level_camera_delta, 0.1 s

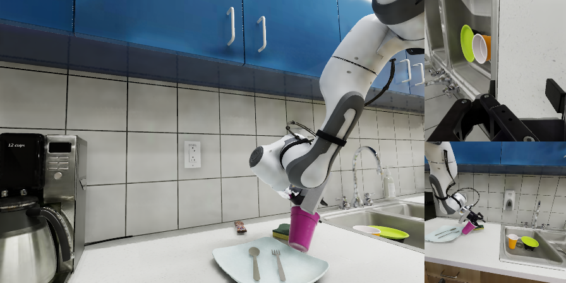R 377 193 753, 73 58 37, -52 81 -26, 62. Camera 417, 0 -8 100, 100 2 0

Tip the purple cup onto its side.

R469474482498505502499
